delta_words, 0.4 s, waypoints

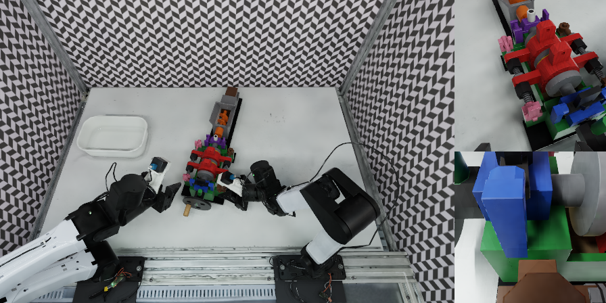R -7 845 350, -84 50 20, 23 0 97, 14. L -162 713 333, 47 52 72, 83 1 -56, 55. Camera 880, 1 85 52, 100 -1 0

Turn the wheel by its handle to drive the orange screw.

R left 2 down 2 near 6 tipnear 1 ccw 1 close 14 L up 3 away 2 tipaway 1 tipright 1 open 1
